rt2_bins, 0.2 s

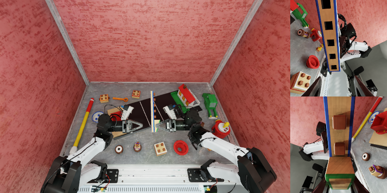R 201 -18 239, 0 100 -5, 45 -5 -89, 31. L 198 73 246, 1 -100 3, -49 2 87, 53. Camera -119 58 886, 63 -1 -78, -1 -100 1

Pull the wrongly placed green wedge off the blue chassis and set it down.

0 128 128 127 128 128 128 255 129 118 124 126 132 128 113
